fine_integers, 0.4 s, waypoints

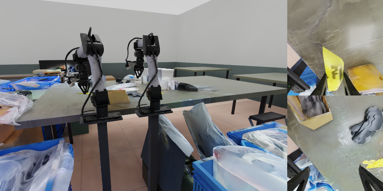R 340 -166 194, 5 8 -100, 89 -45 1, 90. L 286 243 106, -5 -2 -100, 93 -36 -4, 27. Camera -816 211 344, 91 -33 -25, -34 -94 0
34002,-16607,19380,-26412,-16190,-1294,9034,28641,24281,10637,-25791,-17754,810,2681

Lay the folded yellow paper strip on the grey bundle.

34003,-16605,19377,-26406,-16206,-1285,9173,33205,8528,12417,-22639,-21768,62,2302
